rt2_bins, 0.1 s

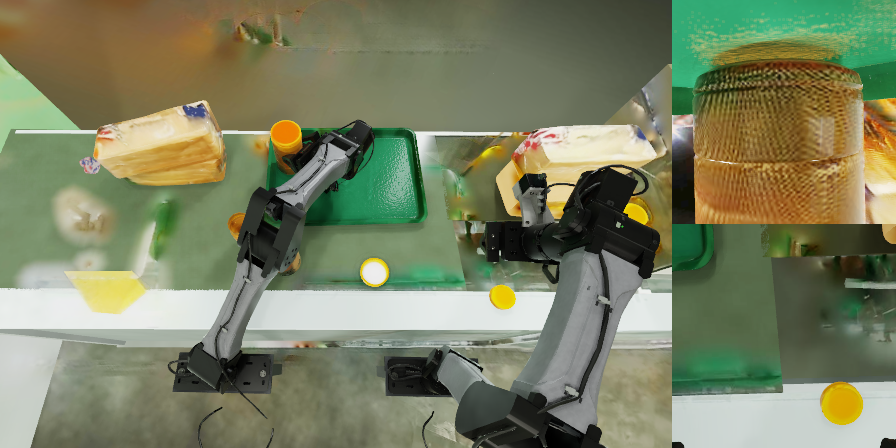R 239 -333 219, 33 0 -95, -1 -100 0, 90. L 525 106 82, 51 75 -43, -81 58 5, 60. Camera 19 -2 813, 39 -1 -92, 2 -100 2

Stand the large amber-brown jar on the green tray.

0 128 128 128 128 128 128 3 128 128 128 128 127 128 199
